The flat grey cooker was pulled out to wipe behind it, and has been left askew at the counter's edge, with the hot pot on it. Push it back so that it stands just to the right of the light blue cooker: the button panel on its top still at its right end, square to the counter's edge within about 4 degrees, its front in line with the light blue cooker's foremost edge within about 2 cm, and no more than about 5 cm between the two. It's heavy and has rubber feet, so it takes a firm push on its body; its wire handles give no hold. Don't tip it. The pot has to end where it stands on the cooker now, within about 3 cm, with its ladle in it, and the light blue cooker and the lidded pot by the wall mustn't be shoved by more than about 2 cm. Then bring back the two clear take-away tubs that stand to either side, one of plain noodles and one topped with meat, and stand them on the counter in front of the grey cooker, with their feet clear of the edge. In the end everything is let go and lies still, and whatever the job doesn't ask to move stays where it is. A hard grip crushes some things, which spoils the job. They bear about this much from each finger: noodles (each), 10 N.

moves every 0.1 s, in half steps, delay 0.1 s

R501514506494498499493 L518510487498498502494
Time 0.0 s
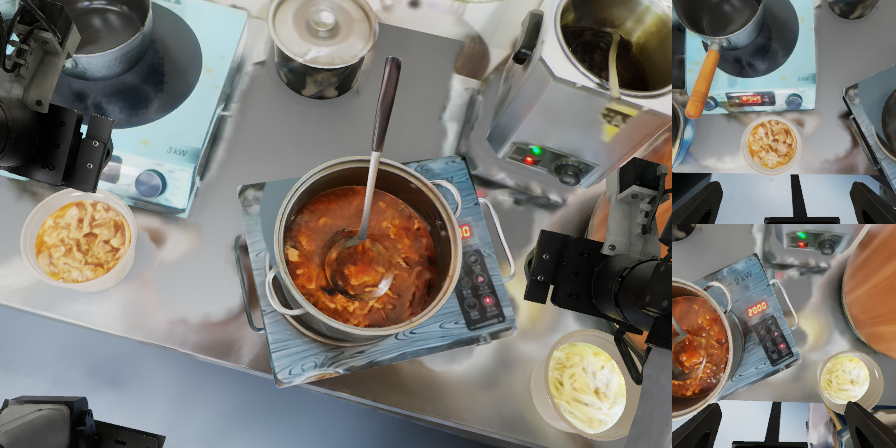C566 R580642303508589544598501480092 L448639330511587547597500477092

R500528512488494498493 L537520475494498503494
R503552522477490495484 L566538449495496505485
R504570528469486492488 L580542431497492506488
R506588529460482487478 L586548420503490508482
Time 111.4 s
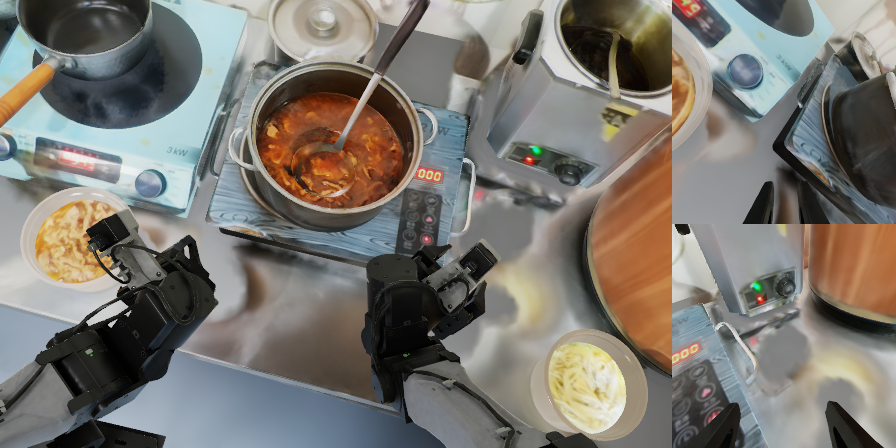C566 R575691319570540560566495425061 L470688322507554584570438534022

R570502404391458484487 L386500434446452471507
R556504390391452488491 L391506428446450471505
R538504376394446492487 L406518428448450471508
R529502369395444496491 L418524432452452470505
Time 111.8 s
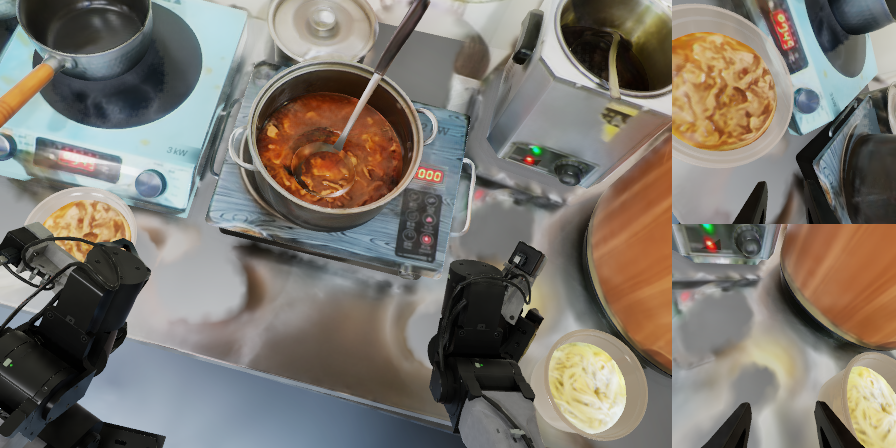C566 R589690303566561544573460445044 L451685315494569572544437564030

R517500373401440501490 L438526442458456469500
R512500377406440505494 L453522452464460469500
R502500397418440509500 L471518466471466467500
R497500414429442510500 L483518478473470465500
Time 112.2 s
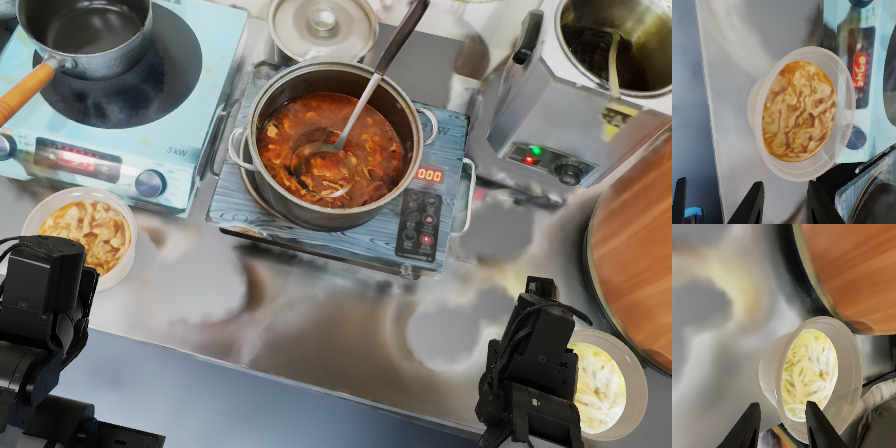C566 R595691284559577526581444482035 L440689308489582556515446583033

R492498437439440512500 L496514488477476467500
R492494453448438515500 L503506496484482468500
R490490473462442515500 L510498501491492477500
R488490487472446514500 L508492503496498486500
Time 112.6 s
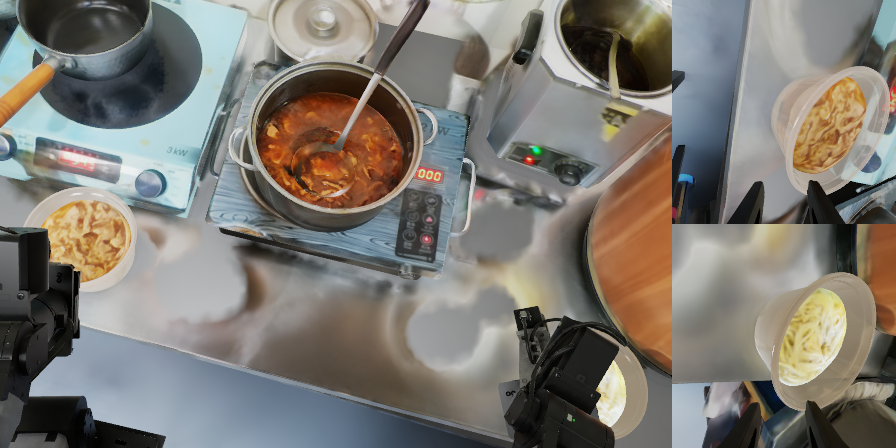C566 R596692275550585515584448516035 L438693306495588547496453588033

R484490498482458513500 L508490503497502492500
R484488502489470510500 L504490501
R488484504495482507500 L500490502
R490484503499488504500 L500492502
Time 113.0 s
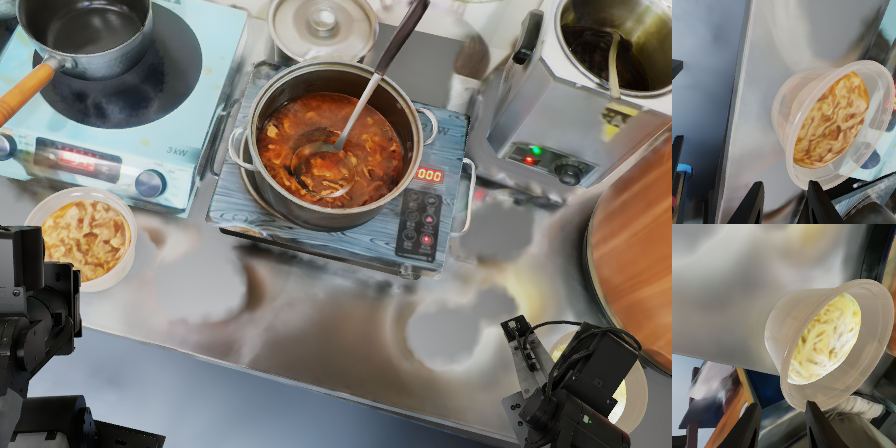C566 R595693274544588515582453532035 L439692306498588547495453588033

R492484503501492504500 L498494502
R492482503501494504500
R494486501
R496490501
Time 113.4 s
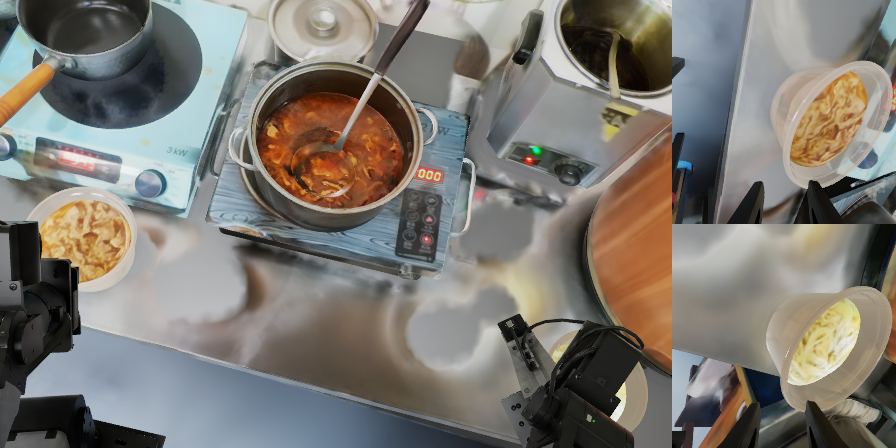C566 R595691275543589516582454535035 L439692306498589546494454589033

R497498496
hold
hold
R500496502
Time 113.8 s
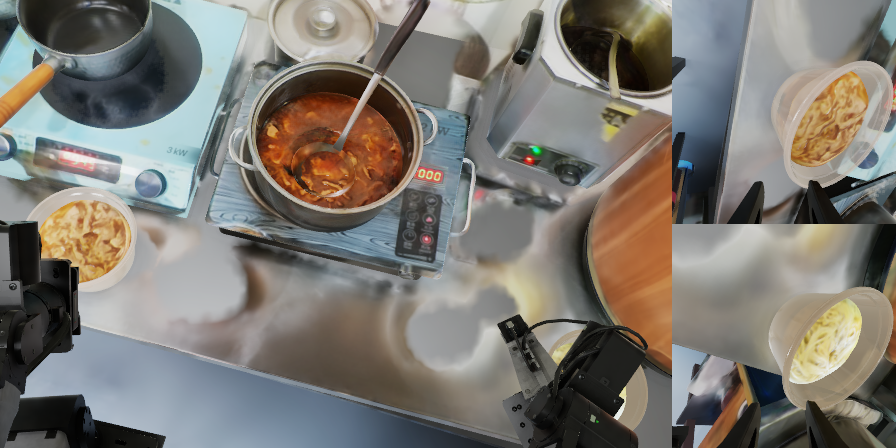C566 R594691274542590516582456536035 L439692306498589545495455589033

R500496502
R500496502
hold
hold
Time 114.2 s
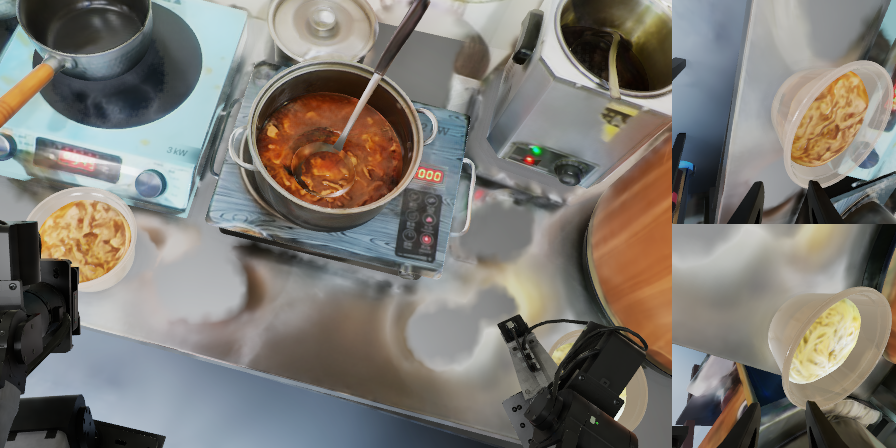C566 R594691274542589516582455536035 L439692306498589545495455589033

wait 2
R515514506502500500500 L502514512
R527530508 L503530524502498502500
R532542514 L502540530
R528556516 L498550533
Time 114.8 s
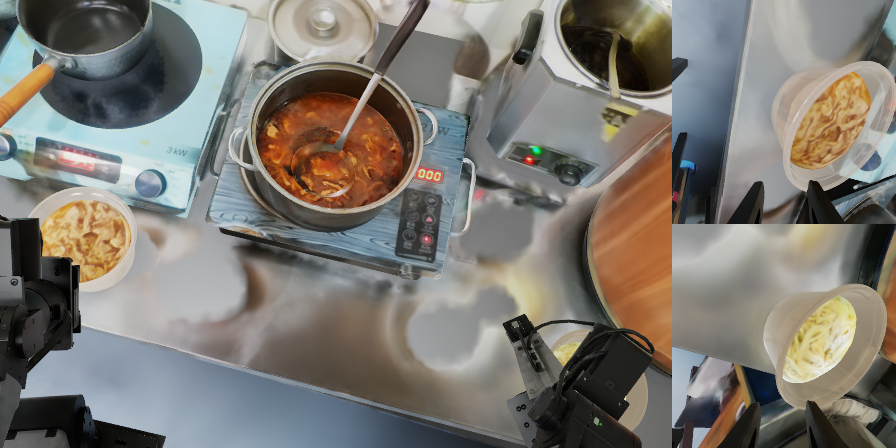C566 R598691275543589517582454533035 L439694308499590544495456590033

R520558513502496502495 L496546527504496503495
R516550512502498500495 L496538527506496503495
R514538512504498499495 L497528523506496503495
R510534511502496500495 L496524519506498503495
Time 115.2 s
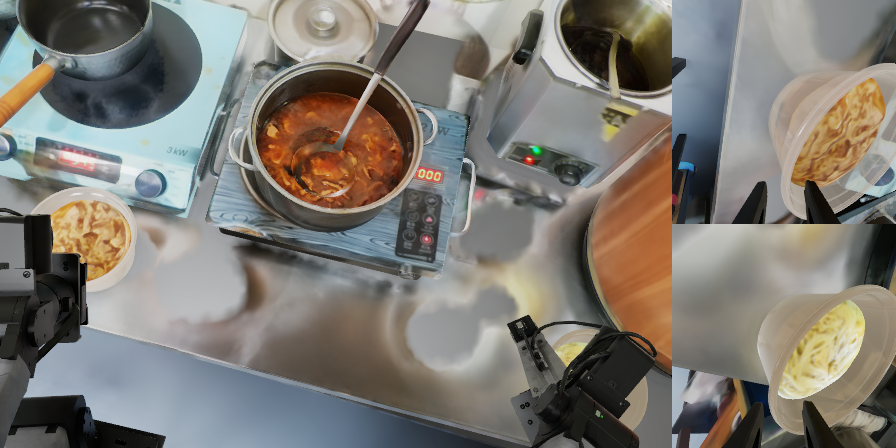C566 R600697276543589517582454534029 L439699311499590544495456590028

R505530505500498502495 L498520512504498503495
R502528502500498502495 L497518506504498503495
R502524502500498502495 L496518503502496502495
R504522501500498500495 L498518500502496502495
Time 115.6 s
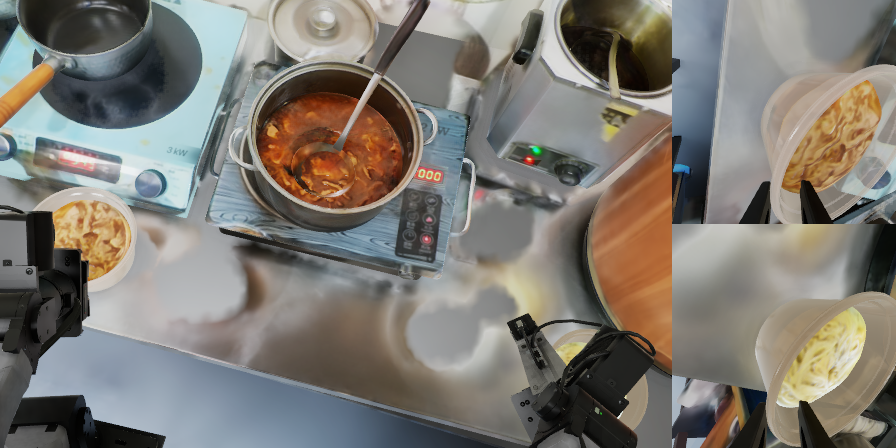C566 R600698277542589518582455534022 L439699312499589545495455589020

R504520501500500500495 L498516500502498502495
R504520501500500500495 L498516502502498502495
R504516501500500500495 L498510502502498502495
R502510502500500500495 L498504502502498502495
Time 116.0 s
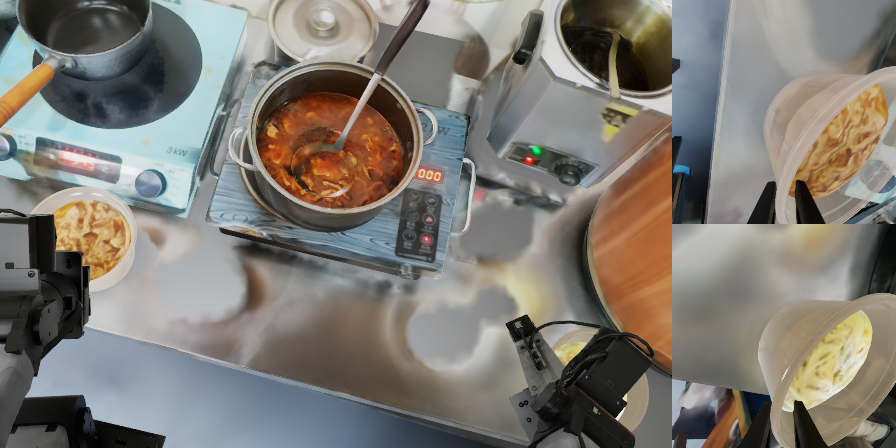C566 R601700277542589518582455535016 L439701312498589545495455589014

R502506500500500500495 L498502502502498502495
R500502500500500498495 L498500500502498502495
R502500500500500498495 L498498502502500502495
R502498502500500498495 L498498502502500502495
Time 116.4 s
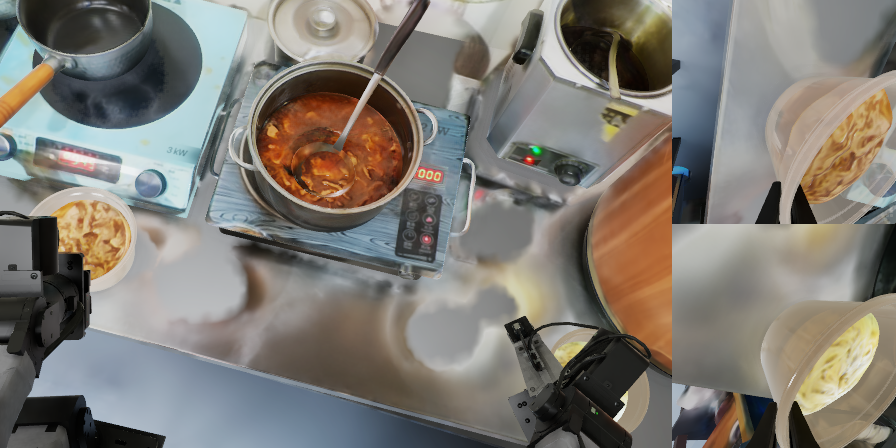C566 R601701277542589518582455535009 L439702312498589545495455589008

R500498502500500500495 L498500502500500500495
R500498502500500500495 L498498502500500500495
R500498502500500500495 L498498502500500500509
R500490502500500500509 L500488502
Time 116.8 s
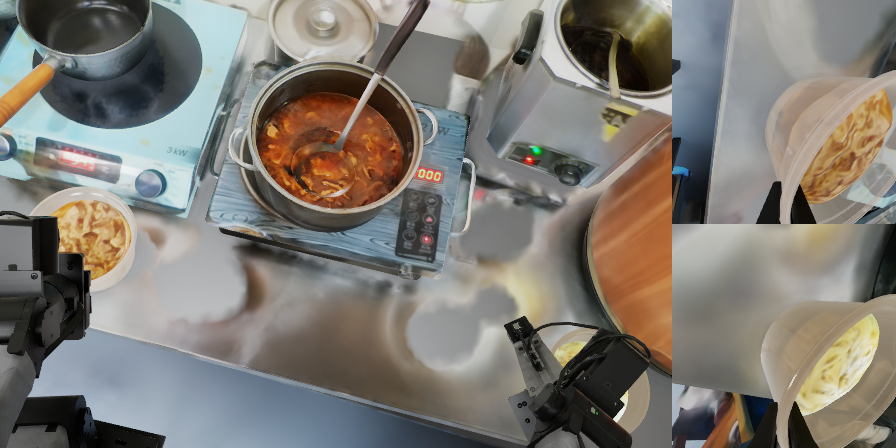C566 R601701277542589518582455535009 L439702312498589545495455589008

R500482502 L500480502
R500470500 L500470502
R500458500 L500460502
R500450502 L500450502
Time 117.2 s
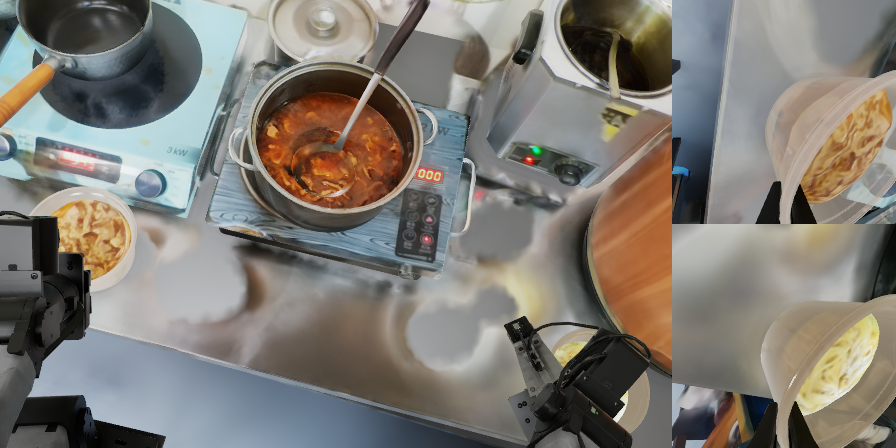C566 R600701276541590517582456535009 L439702312497590544495455589008

R503444504 L501444504
R504450503 L499448508
R507458505505500495500 L500454514508500501500
R509460509507500493500 L500458518510500501500
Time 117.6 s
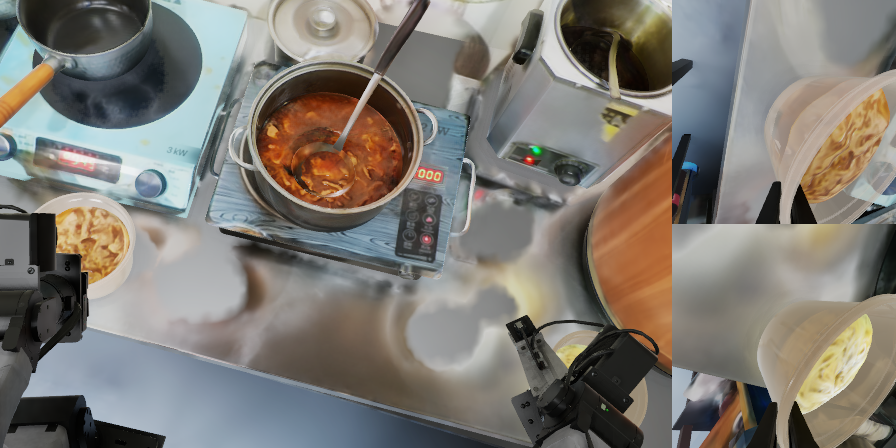C566 R599698276539591515583459537009 L439700310497592540494460591008

R509462509507500493500 L501460520510500501500
R509462509507500493500 L499460520510500501500
R509462509507500493500 L499460520510500501500
R512464511509502491500 L499462522512500500500
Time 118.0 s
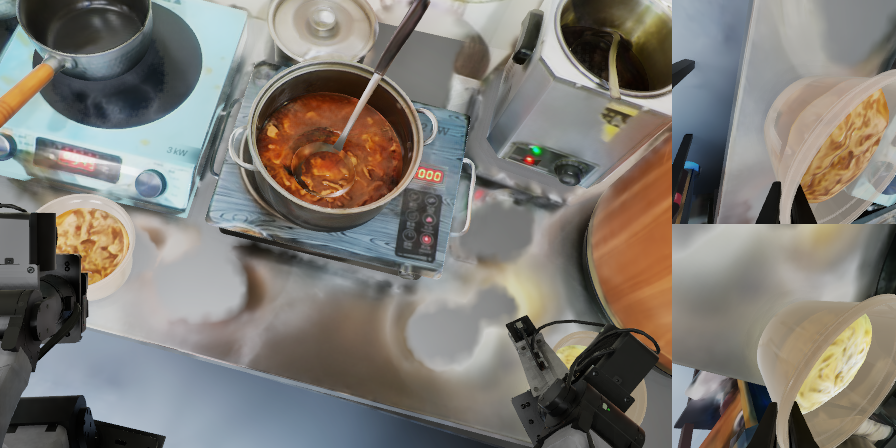C566 R599697275538591515584459537009 L439699309497592539495461592008

R512470511509502491500 L499468524514500500500
R509482509505500493500 L501476522512500500500
R506492503 L500484516510500499500
R504498501 L500488514508500499500
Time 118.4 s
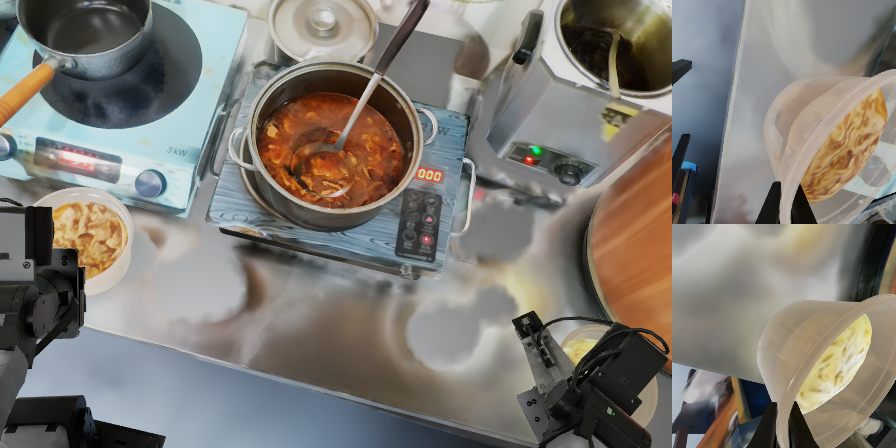C566 R600694277541590518582456535009 L439696310497591541494459591008

R504500501 L502490512508500499500
R504500501 L502490512508502499500
R504500501 L502492512506500499500
R504500501 L501494510506500499500
R504500501 L501494510
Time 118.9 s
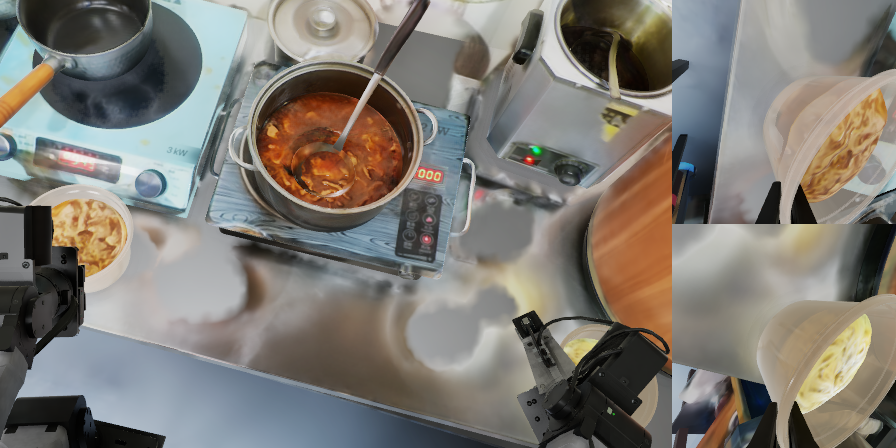C566 R600694277541590518582456535009 L439695311497590543494457590008

R504500501 L501496506
R504500501
hold
hold
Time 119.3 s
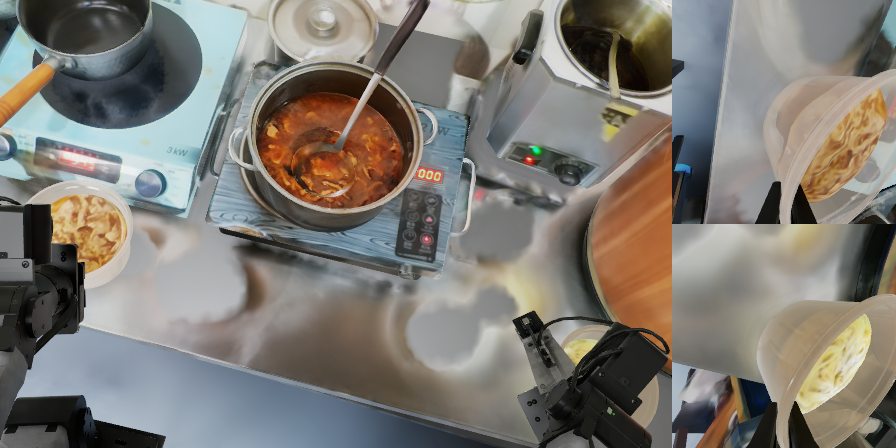C566 R600694276541589518582455535009 L439695312497590544495456590008

hold
hold
hold
hold
hold
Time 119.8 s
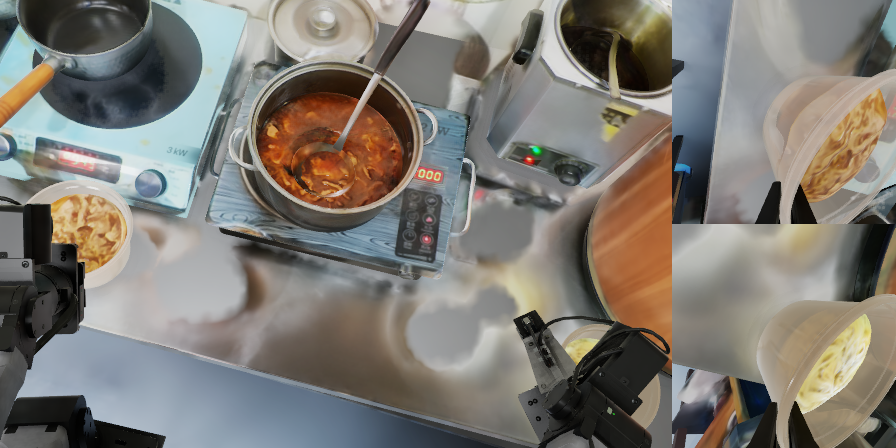C566 R601693277542589518582455535009 L439695312497590544494456590008

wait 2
R490500499500494500500 L508500497500504500500
R480500499500488500500 L513500494500508500500
R459500497500476500500 L523502491500514500500
R441500496500466500500 L530504486498518500500
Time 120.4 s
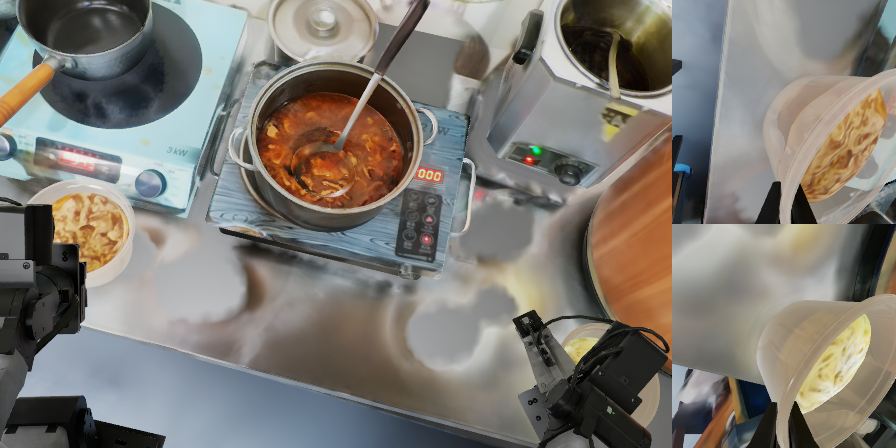C566 R600693278542588520580453538009 L440694312498589546497454589008

R422508490499456504500 L538508479496522501500
R409524482493452509500 L543512472494526501500
R402534479489448512500 L546516466490528501500
R401536481488446514500 L547522461488528502500
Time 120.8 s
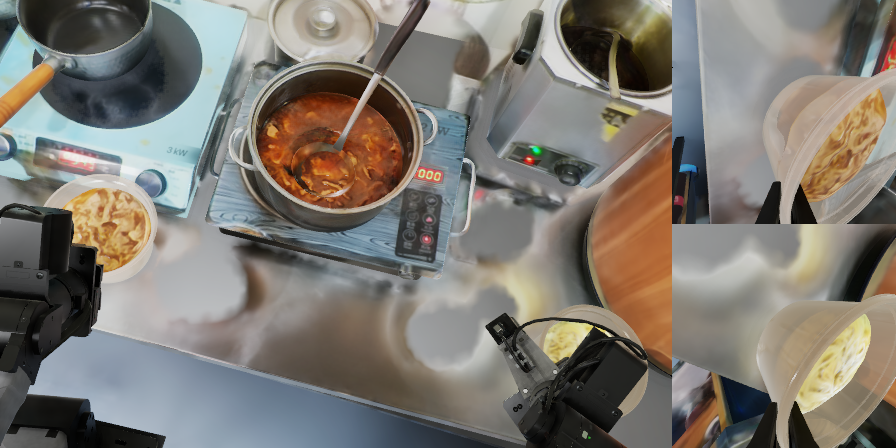C566 R592689279541586531568448552009 L447692312505587550509450586008

R405532482489446512500 L545526460486528502500
R407532486489446512500 L543528458486526504500
R407532486489446512500 L541528460486526504500
R409532486489446512500 L541528460487526506500
